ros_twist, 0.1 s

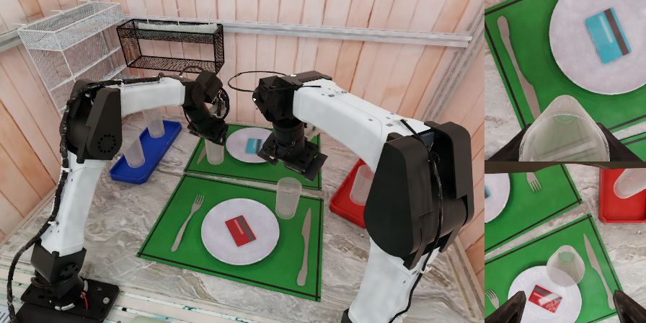R 315 -139 181, 31 -14 -94, -42 -91 0, 91. L 502 114 93, 40 -14 -90, -34 -94 -1, 60. Camera -173 -117 627, 73 15 -67, 20 -98 0

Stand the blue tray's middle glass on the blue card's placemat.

right_twist: {linear: {x: 0.000, y: 0.000, z: 0.000}, angular: {x: 0.00, y: 0.00, z: 0.00}}
right_gripper: {position: 0.092}
left_twist: {linear: {x: -0.021, y: 0.010, z: -0.047}, angular: {x: 0.05, y: 0.16, z: 0.05}}
left_gripper: {position: 0.055}
